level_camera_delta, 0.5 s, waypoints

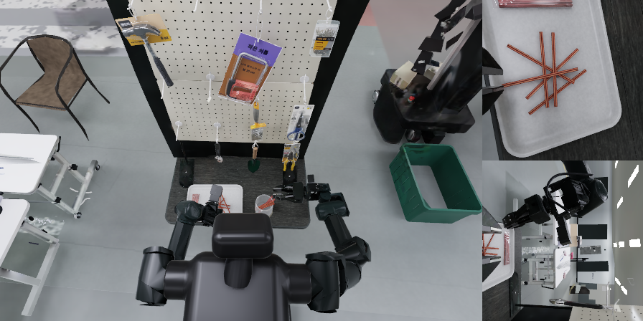R 140 1166 611, -99 9 6, 6 -1 100, 24. L -143 1300 564, 5 93 37, 98 3 -22, 14. Camera 1394, -2 83 56, 100 2 0

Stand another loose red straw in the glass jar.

R500500500500500500499 L507534490489473498499
